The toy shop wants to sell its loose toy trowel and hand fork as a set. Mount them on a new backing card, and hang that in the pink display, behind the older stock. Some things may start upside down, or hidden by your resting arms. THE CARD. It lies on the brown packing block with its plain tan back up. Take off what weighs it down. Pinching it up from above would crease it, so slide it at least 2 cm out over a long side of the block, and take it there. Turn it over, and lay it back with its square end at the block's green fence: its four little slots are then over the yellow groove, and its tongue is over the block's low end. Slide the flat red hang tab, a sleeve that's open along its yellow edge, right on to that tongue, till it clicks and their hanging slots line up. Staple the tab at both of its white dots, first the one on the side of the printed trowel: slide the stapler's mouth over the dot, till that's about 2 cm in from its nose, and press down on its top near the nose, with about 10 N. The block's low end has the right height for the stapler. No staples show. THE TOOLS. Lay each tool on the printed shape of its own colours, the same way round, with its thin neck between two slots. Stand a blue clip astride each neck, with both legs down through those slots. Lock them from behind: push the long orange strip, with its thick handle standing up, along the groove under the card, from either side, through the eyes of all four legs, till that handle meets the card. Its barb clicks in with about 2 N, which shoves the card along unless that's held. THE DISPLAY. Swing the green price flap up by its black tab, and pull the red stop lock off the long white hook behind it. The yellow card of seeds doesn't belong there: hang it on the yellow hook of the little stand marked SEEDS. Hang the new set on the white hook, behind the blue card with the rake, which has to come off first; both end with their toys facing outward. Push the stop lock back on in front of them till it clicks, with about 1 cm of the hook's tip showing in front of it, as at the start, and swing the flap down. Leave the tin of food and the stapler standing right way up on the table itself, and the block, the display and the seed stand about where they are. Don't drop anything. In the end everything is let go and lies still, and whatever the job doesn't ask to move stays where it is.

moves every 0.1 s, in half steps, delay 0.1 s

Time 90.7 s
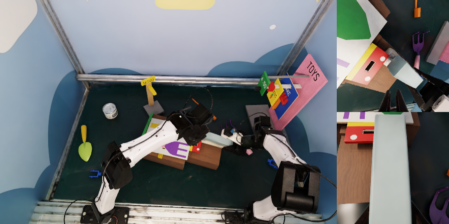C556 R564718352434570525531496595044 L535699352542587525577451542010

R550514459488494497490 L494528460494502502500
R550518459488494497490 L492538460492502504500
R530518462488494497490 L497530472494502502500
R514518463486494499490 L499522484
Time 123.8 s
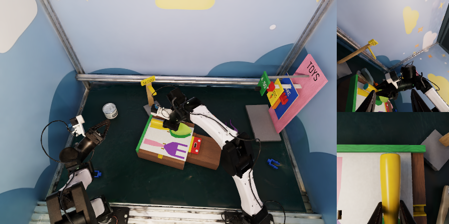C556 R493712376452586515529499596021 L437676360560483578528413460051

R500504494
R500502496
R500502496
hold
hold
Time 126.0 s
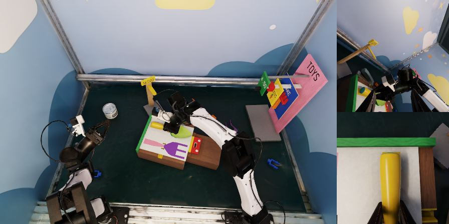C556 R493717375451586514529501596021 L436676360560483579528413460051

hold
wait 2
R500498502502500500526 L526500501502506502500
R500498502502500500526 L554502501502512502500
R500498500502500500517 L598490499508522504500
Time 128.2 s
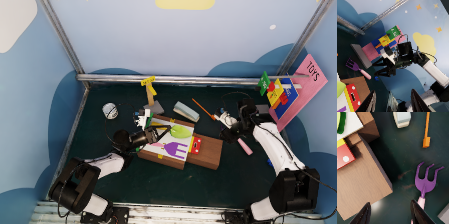C556 R566708360472592529574501567053 L500678354593485533505415447051

R662566463491526488500 L506480494510502497500
R646580466489522491500 L502490496
R631590471490520493500 L500496496
R575584484494508498500
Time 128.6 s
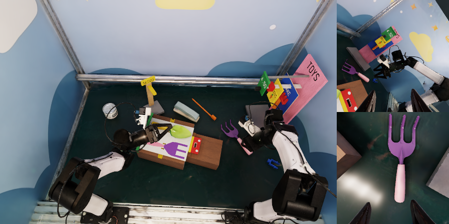C556 R592717353482594530586499552053 L501675353593482531503418443051

R528580495496500502500
R500556502498494502500
R494534504498494504500
R494522506496496504500
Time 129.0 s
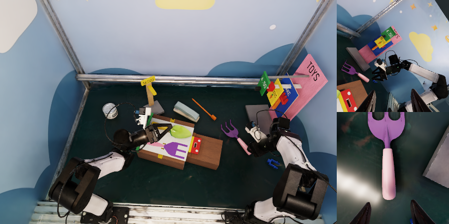C556 R600726351485594531588498548053 L501675353593482531503418443051

R494522500494496504500
R492522496492496506500
R492524494490496507500
R492520494492496506500
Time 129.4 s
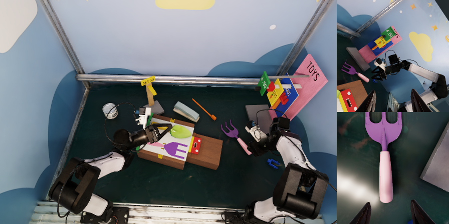C556 R600727353485594532588497548053 L501675353593482531503418443051

R492510494494496504500
R494500496
R496498496
R496498498
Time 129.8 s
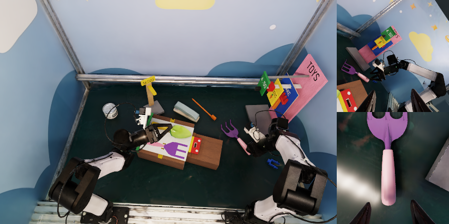C556 R599729352483594529587500549053 L501675353593482531503418443051

hold
hold
R502498502
R502498504
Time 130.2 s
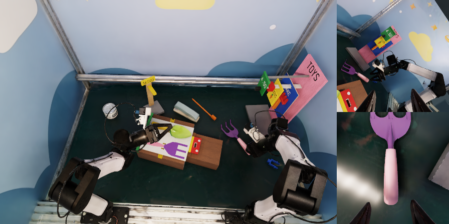C556 R599729351483594528587501550053 L501675353593482531503418443051

R502498504
hold
hold
hold
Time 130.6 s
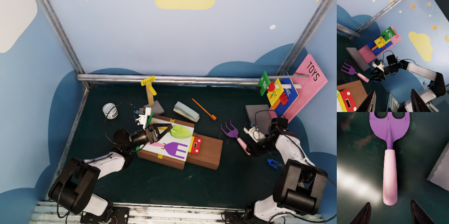C556 R599729352483594529587501550053 L501674353593481531503418443051

hold
R496520502
R492540502500502500500
R494552502
R496556496
R502550498
R506544502
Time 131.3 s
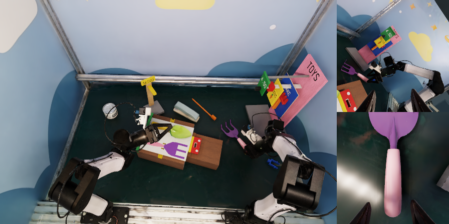C556 R598735352482594527586502551053 L501674353593481531503418443051

R506532502
R506520500
R504512498
R504510496
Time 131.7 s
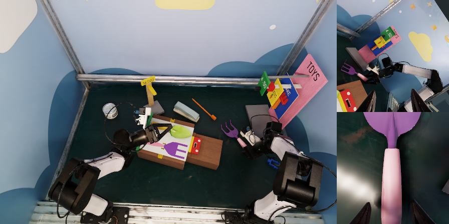C556 R598739353482594528586501551053 L501674353593481531503418443051

R504510492
R501510490
R502508492
R502504496
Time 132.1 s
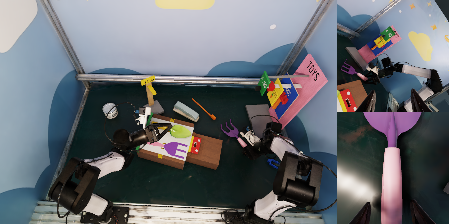C556 R598740352482594528586501551053 L501674353593481531503418443051

hold
hold
hold
hold
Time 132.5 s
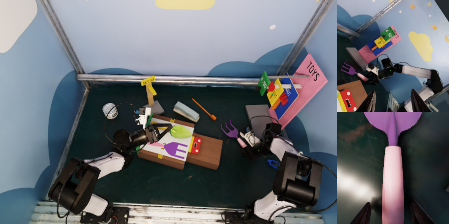C556 R598740352482594529587501550053 L501674353593481531503418443051

R502498500500500498462
R502498500500500498462
R502498500500500498479
R502498500500500500490
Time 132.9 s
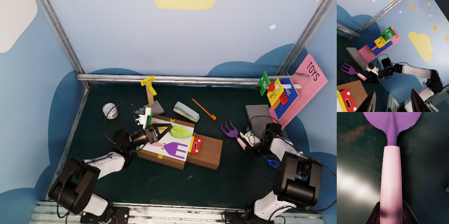C556 R598740352482594529587501550026 L501674353593481531503418443051

R502498500500500500490
R502498500500500500490
R500460496
R498422492
R446382493501496528490
R396358501505496556490
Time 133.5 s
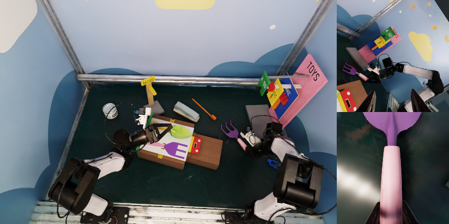C556 R597735351482594527587503550026 L501674353593482531503418443051

R346360500506492582490
R315370494503486596490
R309376482497484600490
R315372482495486600490
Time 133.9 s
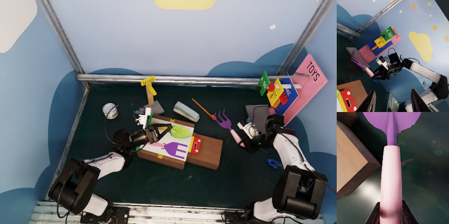C556 R579718352453583529581527553026 L501675353593482531503418443051

R325372485495488598490
R331376487497488596490
R342374498503488590490
R350374506507488586490
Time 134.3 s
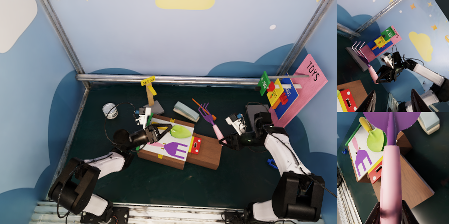C556 R553704349422558523560558555026 L501675353593482531503418443051

R370376509512486575490
R390378504518484567490
R410388497519484557490
R421394490519484551490
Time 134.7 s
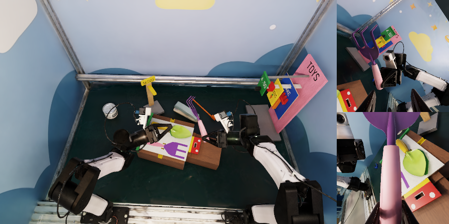C556 R534694349407531520537575556026 L501675353593482531503418443051

R429406492516486545490
R436416493516488543490
R440422493514490541490
R439432491512492539490
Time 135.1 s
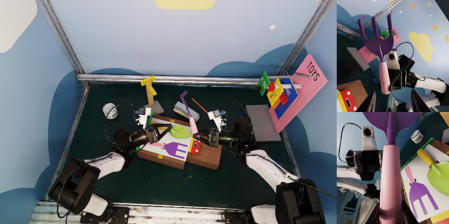C556 R523686348402511517519580557026 L501675353593482531503418443051

R441448491510494534490
R444456495510496530490
R456462498511498523490
R466466502513500521490
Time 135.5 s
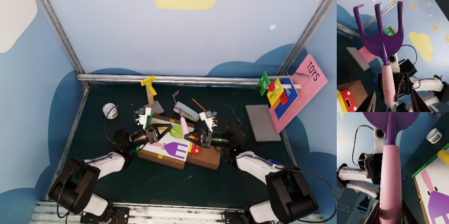C556 R513683345401499511505584554026 L501675353593482531503418443051

R482468503515502515490
R490470503515502511490
R496474502515502509490
R496478500514502507490
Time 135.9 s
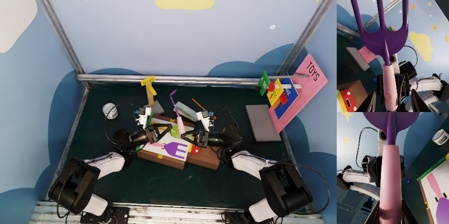C556 R510682345401494510500584554026 L501675353593482531503418443051

R496480502512502505490
R496484502512502505490
R496486502510502505490
R496490502508502504490
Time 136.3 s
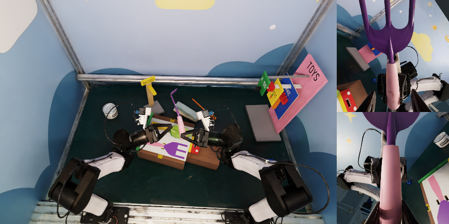C556 R510680345401492510499583556026 L501675353593482531503418443051

R498492500
R500494500
R500496500
hold
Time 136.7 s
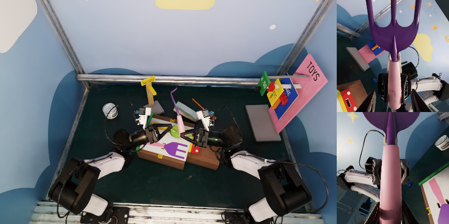C556 R510680345401491511498581558026 L501675353593482531503418443051

hold
L518498505498500502500
L537498510494500504500
L547490516
L549478521502496504500
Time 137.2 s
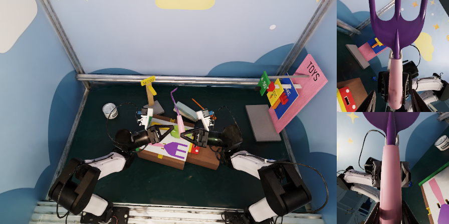C556 R510680346401490511499581558026 L504675352594484530503416445051

L544478528504494502500
L540488530504494502500
L528496529502494502500
L517498523502494502500
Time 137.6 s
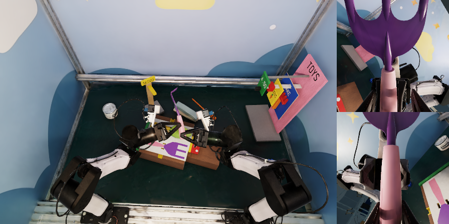C556 R510680345401490511499581558026 L510672353594484529503417445051

L509496518504494500500
L509492514506496500500
L509492514506498500460
L509492512506498500460
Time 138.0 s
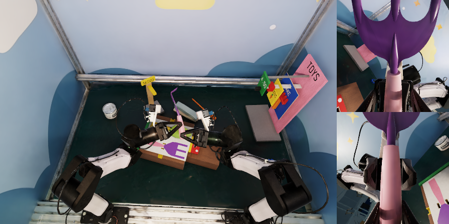C556 R510680345401491511499581558026 L511673354594485531504416446042

L507492510504498500478
L504494508504498500489
L502494508504498500489
R498502498 L502496506504496500489
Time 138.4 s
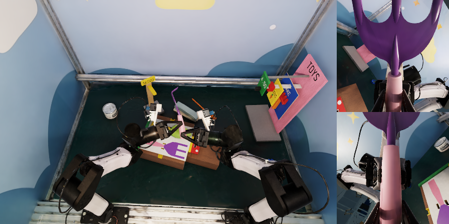C556 R510679346401490512499581559026 L512673355594485530504417445022

R496502498 L502496506
R496502498 L500496506
R496502498 L500496504
R496502496 L500496504
R496502498 L500498504
R496502496 L500498504
R496502498 L500496504
R496504496 L500498504
R496502496498498500527 L500498504
R496504496498498500527 L500498504
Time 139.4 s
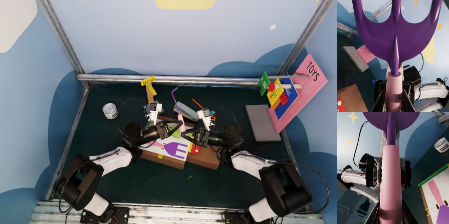C556 R510679346401490512499580559030 L512672355594485530504417444022

R498504498498496500518
R504504504 L498498498
R506504506 L498496494
R504504506 L498496494
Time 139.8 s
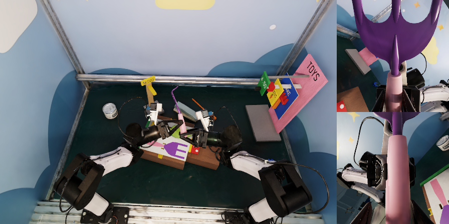C556 R509679344401490510498581559051 L512673356593485533506418443022

R532502496 L498496494
R559504487502498500500 L500498494
R573508484 L500496494
R569510476502498498500 L500496494
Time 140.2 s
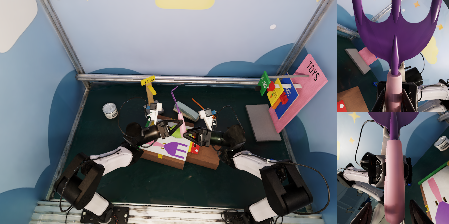C556 R514679346401490511498581559051 L512673356593485532506418443022

R551520483500506492500 L493510480509518514490
R542536492499516486500 L486522467520532529490
R556564497497534474500 L474544469526540547490
R572594502494550462500 L465554476533542554490
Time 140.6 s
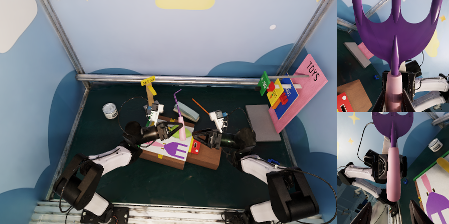C556 R523680344401493515503579561051 L511675354597491523507420441022

R596612499491560452500 L465554476531540554490
R608622492489564444500 L464560472525538551490
R610610490489558439500 L466566470516534545490
R607598486489550435500 L466570472512532541490
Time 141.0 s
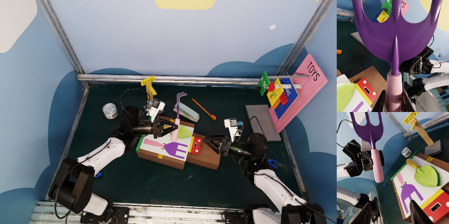C556 R538688344411509544536574557051 L507679354599513508514433427022

R611598480486544423500 L466560470512532537490
R617594476485538413500 L468554468510532536490
R631592473481530399500 L464560468510532540490
R643594470474524389500 L460564466510532544490
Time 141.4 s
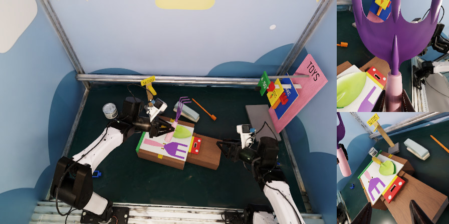C556 R556696344433536565572554544051 L503683354595530498515446417022

R646594464462512386500 L452568468517536553490
R644592458452502386500 L444572471521538559490
R638586453440488393500 L435580479528544573490
R636578449433478399500 L427588486533548586490
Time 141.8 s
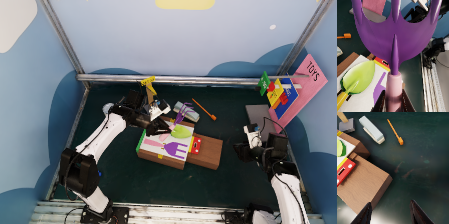C556 R577704344469570564594514530051 L499687354585552491512464408022

R629570447425466408500 L421588490537552592490
R625564445419458416500 L417588488537554596490
R619558444412450427500 L425582478531554593490
R617552440407446437500 L429574478529552589490
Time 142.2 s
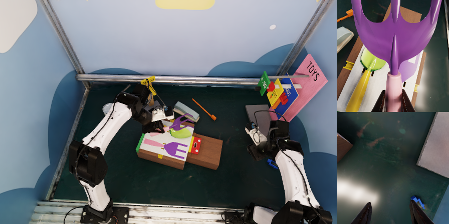C556 R597713343500594535589484543051 L491695359556582494501493400022

R614548450407446449500 L442572469520544573490
R610544458410448457500 L454570462515538559490
R590550463416454470500 L464580468502526542490
R570558462423462480500 L469588476494516530490
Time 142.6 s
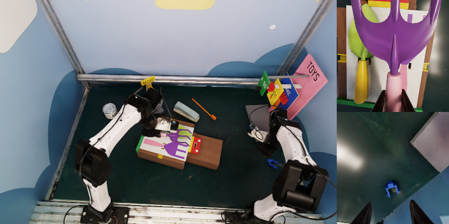C556 R614721345521598501572484568051 L487704356527596500479506402022

R540566456443474489500 L475560485493508518490
R516568453460484494500 L481542487493504512490
R504544456474490497500 L483532483491502511490
R500528460478494499500 L483530479487502511490
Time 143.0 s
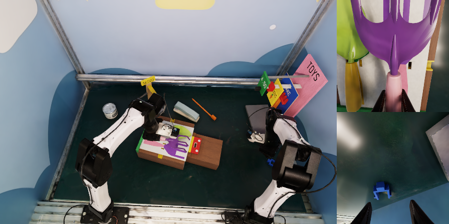C556 R621730345528595485563494577051 L487709357522598501475507404022

R498516462480494499500 L481530475487502511490
R496514460480496501500 L481530475485502511490
R494514456478496501500 L483528475487502511490
R494514454478496503500 L487518481488502509490
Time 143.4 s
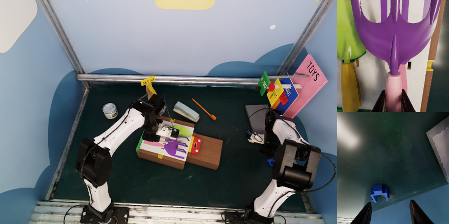C556 R621731345530594485562492578051 L486711356520598500474505404022

R494512458480496503500 L489510485492500506490
R494508468484498503500 L493502490
R497502480488498503500 L498500494
R497500488494500500500
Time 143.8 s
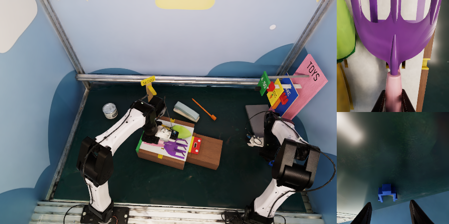C556 R621733341530593479561499579051 L484713354517598496474501404022

R500498494
hold
hold
hold
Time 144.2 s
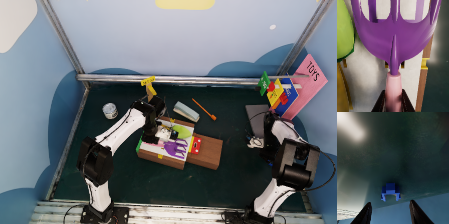C556 R621733340529593477561501579051 L484713354517598496474500404022

hold
R496514502502498500500 L502514498498500498490
R494530502 L504530496494502498490
R496542504 L504532496
R501546512 L508526502500502498490
R503534516 L510512505
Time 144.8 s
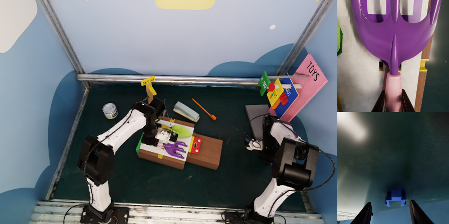C556 R620737338529592475561503579051 L483716352515599493474497404022

R503520518506498498500 L508506506
R505508518506498498500 L504506506
R503506516 L504506506
R503506514 L506506506
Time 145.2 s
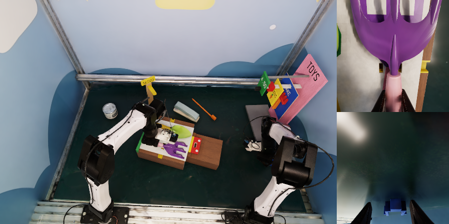C556 R620740338529592475561502579051 L483717352515599492474497404022

R503506512 L506506506
R503504510 L504506506
R500502508 L504506506
R500500506 L506506506
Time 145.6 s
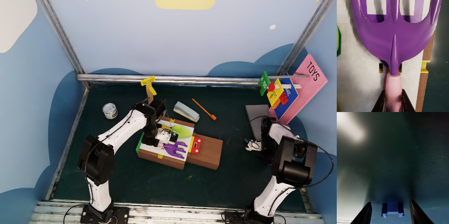C556 R620740339530593477561501580051 L483717352515599493474497404022

L506506506
L504506506
L504506506
L506506506
L504498506
L502488506504500500490
L505486510506500498490
L507484512510500497490
L507484514510502497490
L507484512510502497490
L507490510508502498490
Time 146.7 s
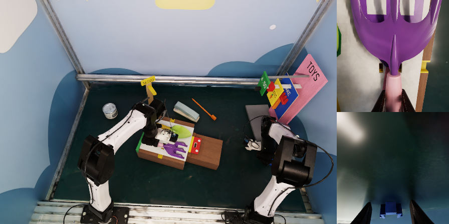C556 R621740340530593477560500580051 L484717352515599493473497404022

L507496510508500498490
L506500508506500498490
L506500508506500498490
L507498510506502498490
L507498510506502498490
L507498510506502498490
L507498510506500498490
L506498508506500498490
L506498508506500498490
L506498508506502498490
L504500508
L502500506
L502500504
L502498504
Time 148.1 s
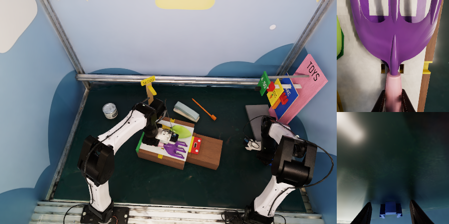C556 R621740340530593477560500580051 L484717353516599494473499404022

hold
hold
hold
hold
